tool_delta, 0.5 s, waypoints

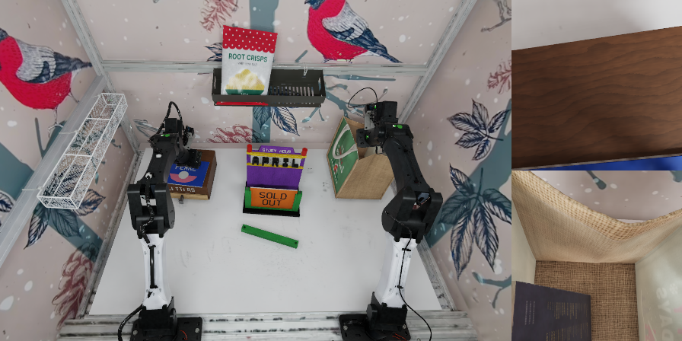R 429 694 727, 11 74 67, 99 -14 0, 21. L -248 809 699, 9 89 45, 98 0 -20, 80. Camera 919, 2 78 63, 100 -2 0

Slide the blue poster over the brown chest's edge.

R498498499500499500501 L508501470500503499501
